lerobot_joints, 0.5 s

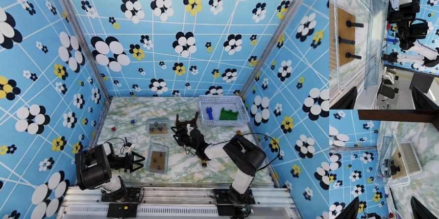R joints 41 103 36 51 -8 88, 336 14 110, 64 72 -28, -18 -21 -96, 77. L joints 23 86 29 -86 69 49, 135 193 132, 11 -97 -23, 12 -22 97, 77. Camera -124 65 896, 64 1 -77, 1 -100 0
{"right_j1.pos": 40.6, "right_j2.pos": 103.5, "right_j3.pos": 36.2, "right_j4.pos": 51.0, "right_j5.pos": -8.4, "right_j6.pos": 87.7, "right_grip.pos": 81, "left_j1.pos": 23.5, "left_j2.pos": 86.1, "left_j3.pos": 29.2, "left_j4.pos": -86.0, "left_j5.pos": 68.6, "left_j6.pos": 49.0, "left_grip.pos": 81}

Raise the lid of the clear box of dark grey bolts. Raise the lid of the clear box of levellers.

{"right_j1.pos": 41.8, "right_j2.pos": 110.8, "right_j3.pos": 46.8, "right_j4.pos": 50.0, "right_j5.pos": -7.2, "right_j6.pos": 88.6, "right_grip.pos": 80, "left_j1.pos": 8.4, "left_j2.pos": 65.3, "left_j3.pos": 20.8, "left_j4.pos": -41.1, "left_j5.pos": 76.6, "left_j6.pos": -4.4, "left_grip.pos": 81}
